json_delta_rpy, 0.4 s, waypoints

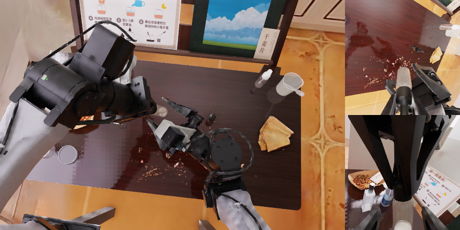R 329 -2 174, 54 84 -3, 78 -49 38, 59. L 325 21 217, 16 -44 -89, 27 -84 46, 22. Camera 179 -53 760, 24 3 -97, 14 -99 0

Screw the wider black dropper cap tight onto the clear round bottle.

{"right": {"position": {"x": -0.1, "y": 0.1, "z": 1.8}, "rotation": {"roll": -0.1, "pitch": -0.7, "yaw": 0.1}, "grip": 0.58}, "left": {"rotation": {"roll": 0.1, "pitch": -0.1, "yaw": 0.0}, "grip": 0.17}}
